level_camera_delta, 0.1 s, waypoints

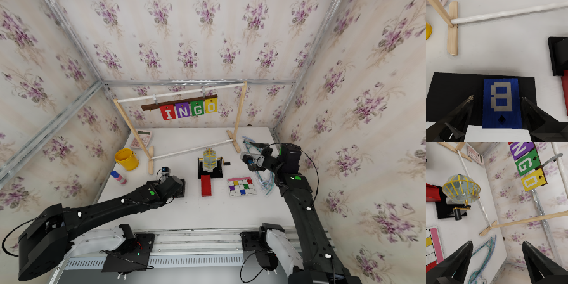R 171 516 376, -55 36 75, 23 -80 55, 79. L -228 717 294, -11 78 62, 99 4 13, 79. Camera 791, 1 77 64, 100 -1 0

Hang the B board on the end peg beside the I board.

R501501500500500500501 L504507502501498497501
